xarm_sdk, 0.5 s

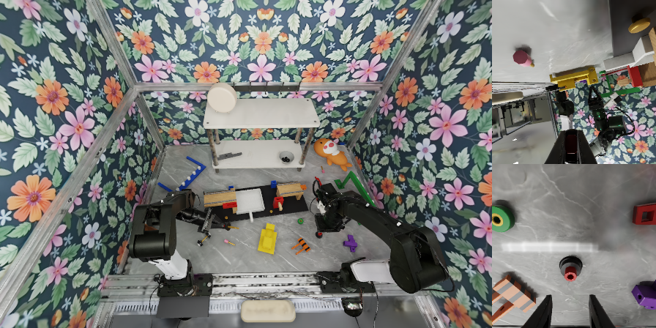R 190 -255 64, -3 0 -100, 1 -100 0, 35. L 202 171 96, -12 -86 -50, 93 -27 23, 13. Camera -125 84 908, 63 -1 -78, -2 -100 0
right.set_servo_cartesian([190.1, -255.5, 63.7, 179.8, 1.5, 0.3])
right.set_gripper_position(316)
left.set_servo_cartesian([201.9, 171.5, 96.2, 154.7, 56.8, 52.5])
left.set_gripper_position(117)

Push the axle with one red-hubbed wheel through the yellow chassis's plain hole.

right.set_servo_cartesian([193.5, -254.9, 68.5, 180.2, 0.8, 0.3])
right.set_gripper_position(319)
left.set_servo_cartesian([201.7, 171.4, 96.3, 154.7, 56.8, 52.5])
left.set_gripper_position(0)
